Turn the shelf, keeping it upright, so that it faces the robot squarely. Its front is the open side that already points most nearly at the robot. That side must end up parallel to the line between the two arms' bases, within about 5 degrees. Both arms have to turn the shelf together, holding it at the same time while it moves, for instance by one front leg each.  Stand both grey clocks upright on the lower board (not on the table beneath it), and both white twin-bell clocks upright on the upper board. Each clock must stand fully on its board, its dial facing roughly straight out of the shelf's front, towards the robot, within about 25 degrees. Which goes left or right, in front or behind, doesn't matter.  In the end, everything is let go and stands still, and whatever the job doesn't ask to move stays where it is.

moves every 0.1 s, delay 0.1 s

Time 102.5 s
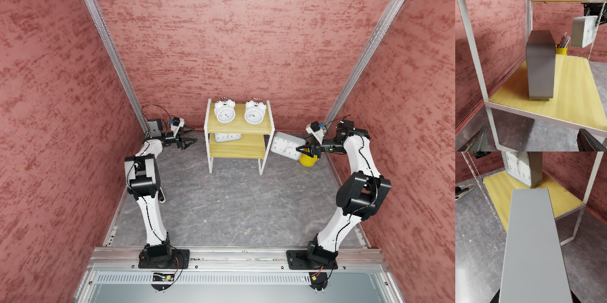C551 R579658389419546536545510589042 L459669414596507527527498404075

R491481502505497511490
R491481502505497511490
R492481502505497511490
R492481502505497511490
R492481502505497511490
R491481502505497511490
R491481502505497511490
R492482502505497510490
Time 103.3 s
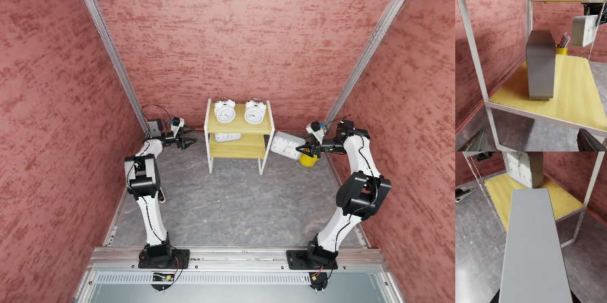C551 R578657389418545536545511589042 L459669414596507527527498404075

R493484502505497509490
R493484502504497509490
R493484503504498509490
R493484502504498509490
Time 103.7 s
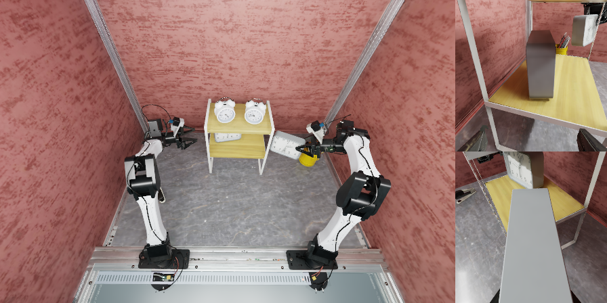C551 R578657389418544536544511589042 L459669414596507527527498404075

R493484502505498509490
R493484501504498509490
R493484501504497509490
R493485500503498509490
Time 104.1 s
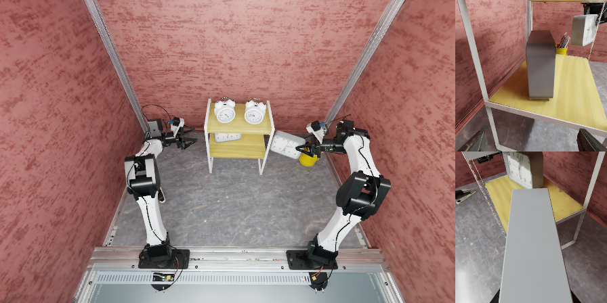C551 R578657389418544536544510589042 L459669414596507527527498404075

R493485501504498509490
R493485501504498509490
R493485501504498509490
R493485500503498509490
R493485500503498509490
R493485500503498509490
R486486502503496508490
R480487503503494508490
R466487508502491508490
R456488513502488508490
R464487511502491508490
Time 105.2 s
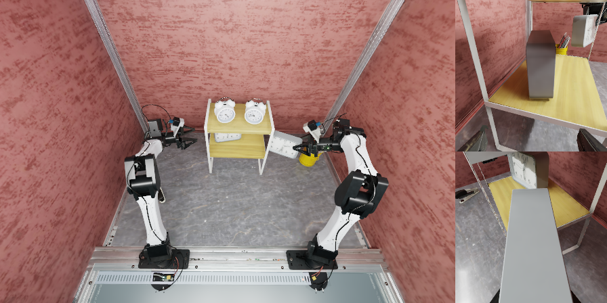C551 R573657391416544532540510591042 L459669414596507527527498404075

R465488512501491508490
R464487514501491508490
R471486513501493507490
R465490512500492507490
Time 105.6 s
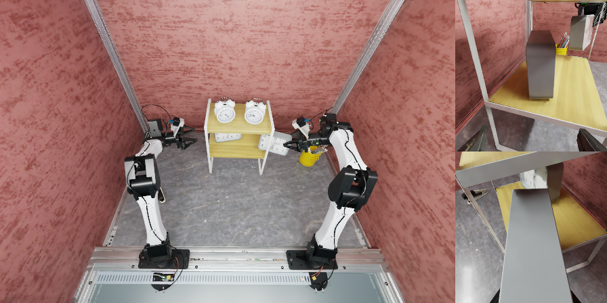C551 R563657395413543524531510594042 L459669414596507527527498404075

R462490512500491507490
R464495515502492506490
R468502514502493505490
R480509508501496504490
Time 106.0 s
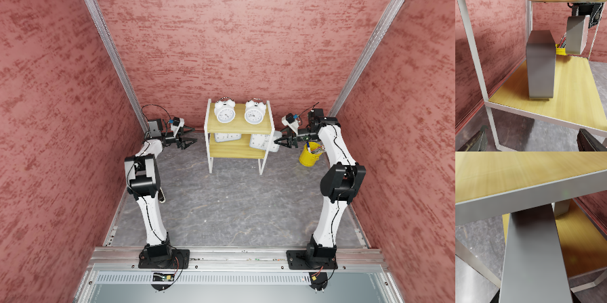C551 R553658399411542517523510597042 L459669414596507527527498404075

R490510507502498503490
R496509505501499503490
R497510502500499503490
R496504501500499503490
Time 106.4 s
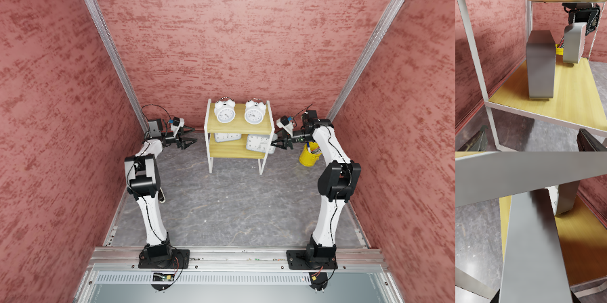C551 R550662400411544516522510597042 L459669414596507527527498404075

R496501501500499504490
R495497501501499504519
R495496500501499504519
R501495498501498504517
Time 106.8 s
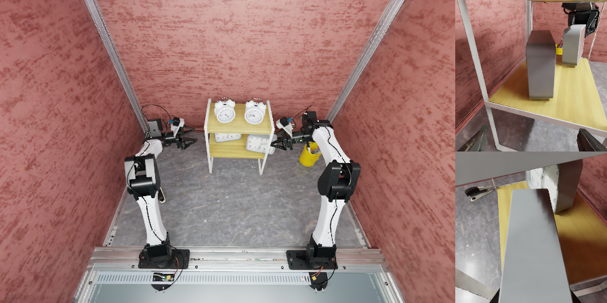C551 R550664401411544516522510597051 L459669414596507527527498404075

R507494495501497505500
R518495494505497510500
R527498496508498515500
R526505497509499519500
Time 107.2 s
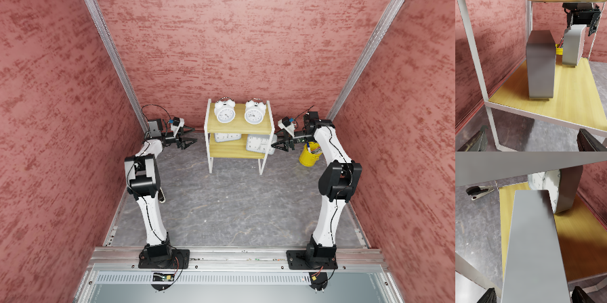C551 R554663400410541516521507598060 L459669414596507527527498404075

R520506498510499521500
R509501497513499521500
R504492497516499521500
R503486497515499518500
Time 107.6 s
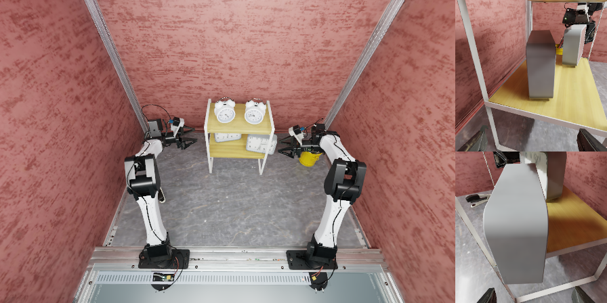C551 R562672399406527520523509597060 L459669414596507527527498404075

R503481500514499516500
R503481501512498512500
R503484498508498510500
R501484497506498508500
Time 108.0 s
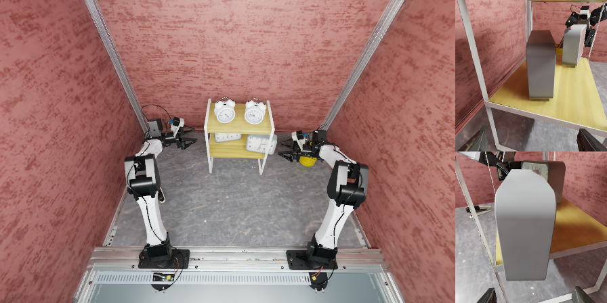C551 R563674399404515523524504597060 L459669414596507527527498404075

R500485494504498507500
R500484494504498505460
R501483495504497504460
R500483497504497504468
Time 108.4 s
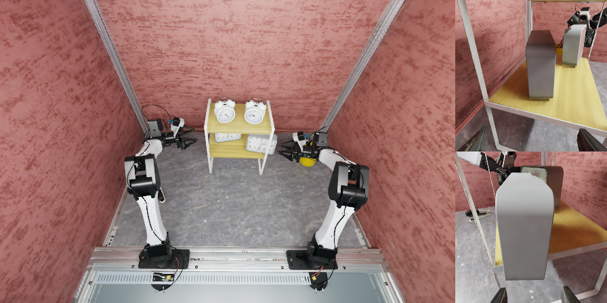C551 R563674399404512524525504597031 L459669414596507527527498404075

R499484497504497503489
R496484499504497503495
R494484499504498503500
R492485499504498503500
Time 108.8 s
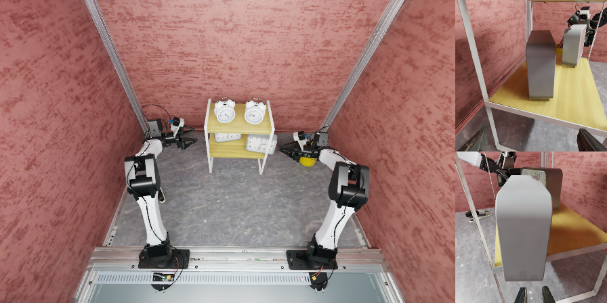C551 R564673399404511524525504597010 L459669414596507527527498404075

R491487498504498503500
R488486498504497502500
R486485499504497502500
R485485499504498501500
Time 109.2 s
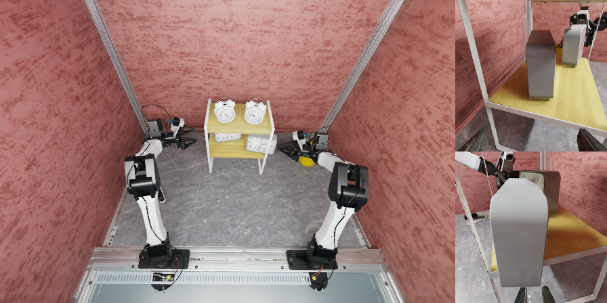C551 R562673400404509525525504597010 L459669414596507527527498404075

R485488498503499501500
R483488500503499501500
R481488501504500500500
R477488503504500500500
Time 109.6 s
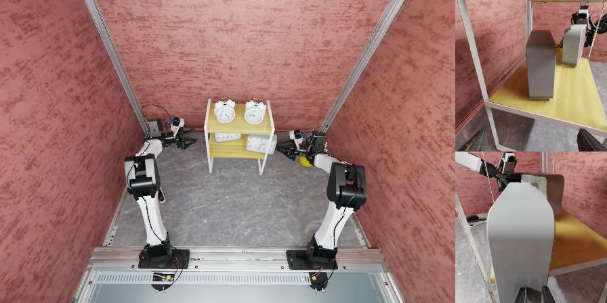C551 R558672401403508524524504597010 L459669414596507527527498404075

R473490503503500500500
R468492503
R465495504
R470498503501499501500
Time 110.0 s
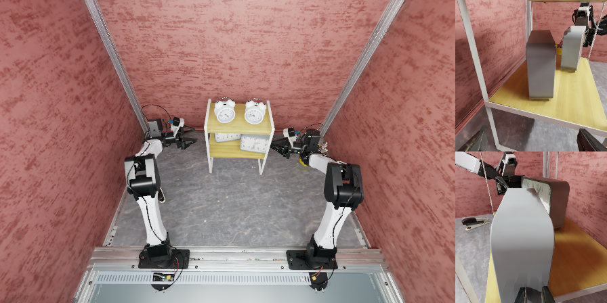C551 R550670402403509524524502597010 L459669414596507527527498404075

R476501502
R487503502
R493504503
R502505498499499501505
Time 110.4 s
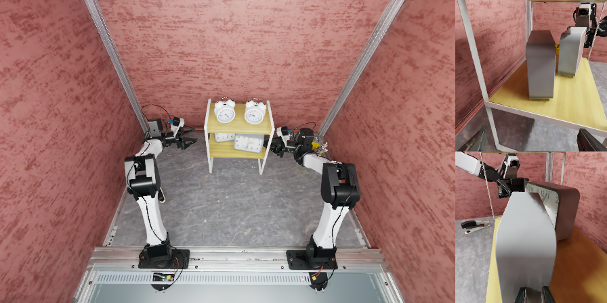C551 R543669402403508523523501597010 L459669414596507527527498404075

R508507494499498500505
R522506490498498501518
R533506486498497501515
R530503486499497501508
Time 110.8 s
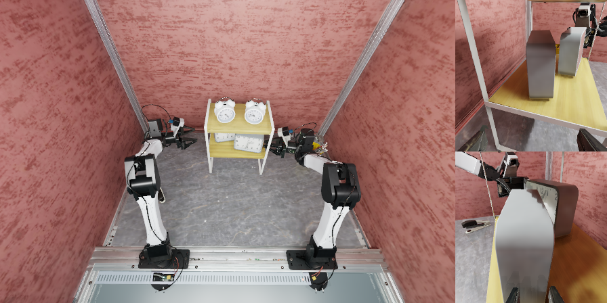C551 R546670402403508523523503597025 L459669414596507527527498404075

R525497485501497501510
R519493484502496501510
R511490484503495501505
R511489486504496501513
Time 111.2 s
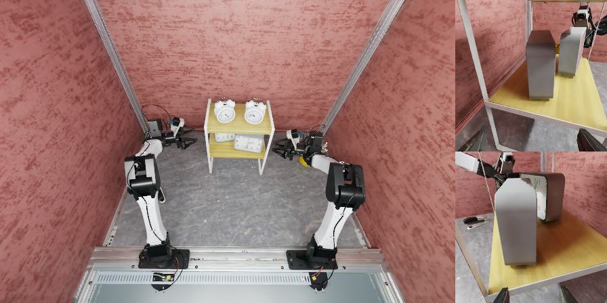C551 R556673400403509524525507597038 L459669414596507527527498404075

R513486489504497501513
R509485491505497501507
R508482492506497500511
R507482491506496500511
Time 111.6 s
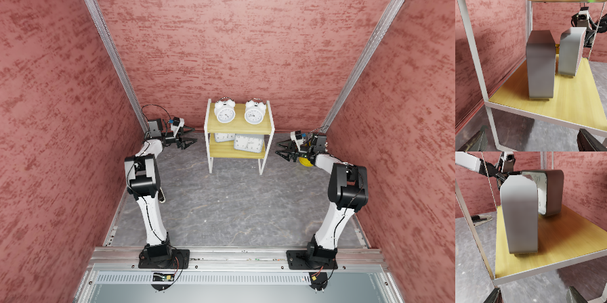C551 R560673399404509525525508596053 L459669414596507527527498404075

R505483491505496501506
R506485491504497501508
R506488490503497502508
R504487492503497502505
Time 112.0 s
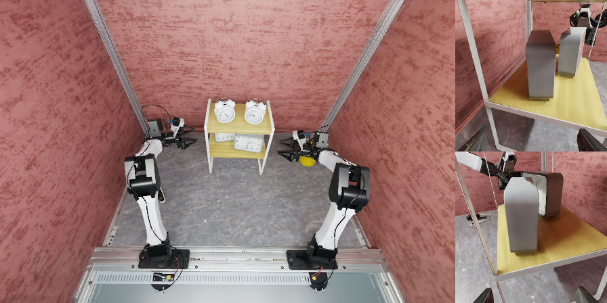C551 R562672398404511524525506597066 L459669414596507527527498404075

R505486494504497502506
R504486495504496502505
R504488496504496503505
R503492497503497503500
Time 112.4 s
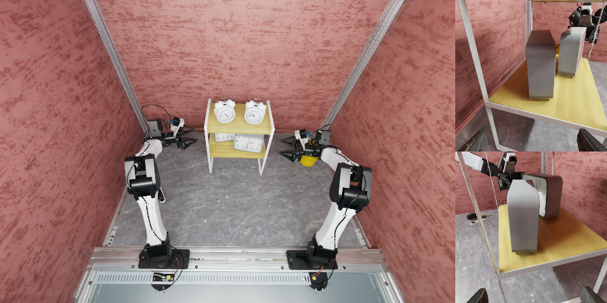C551 R564669398404511525525503597074 L459669414596507527527498404075

R501499496501497504500
R500502496499497504500
R500500497500497504500
R500500498500497504500
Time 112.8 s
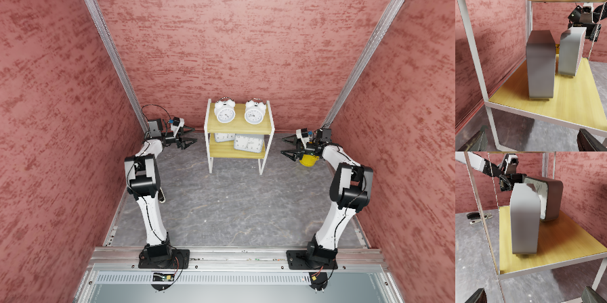C551 R565668398404511524524501597076 L459669414596507527527498404075

R500498499500498504500
R500497499501498504500
R500497499501498504500
R500497498501498504500
